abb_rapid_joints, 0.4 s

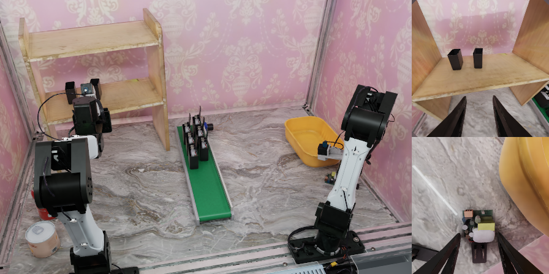R joints -43 101 59 -48 -15 -97, 242 -475 18, 17 19 -97, 80 -60 3, 64. L joints -2 77 45 20 -2 0, 435 294 245, 98 0 -20, 0 -100 0, 45. Camera -587 152 852, 80 -16 -58, -20 -98 0
T_ROB_R: MoveAbsJ [-43.0,101.2,59.1,-48.0,-15.2,-97.0], vmax, fine, tool0;
T_ROB_R: g_MoveTo 63.8;
T_ROB_L: MoveAbsJ [-2.0,77.0,45.1,20.2,-2.3,-0.3], vmax, fine, tool0;
T_ROB_L: g_MoveTo 45.5;

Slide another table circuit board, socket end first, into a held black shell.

T_ROB_R: g_MoveTo 64.4;
T_ROB_L: MoveAbsJ [3.4,86.3,56.3,18.9,7.2,1.4], vmax, fine, tool0;
T_ROB_L: g_MoveTo 46.2;
